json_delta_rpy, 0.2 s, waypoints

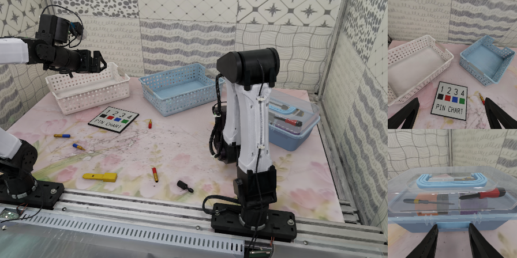R 322 -315 80, 81 -56 -17, -57 -82 -2, 45. L 359 236 230, 84 -14 -53, -8 -99 14, 94. Camera -486 -237 638, 80 13 -59, 16 -99 0

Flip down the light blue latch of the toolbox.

{"right": {"position": {"x": -0.7, "y": -0.3, "z": -2.7}, "rotation": {"roll": -1.3, "pitch": 1.8, "yaw": 0.6}, "grip": 0.64}, "left": {"position": {"x": 0.0, "y": 0.0, "z": 0.1}}}
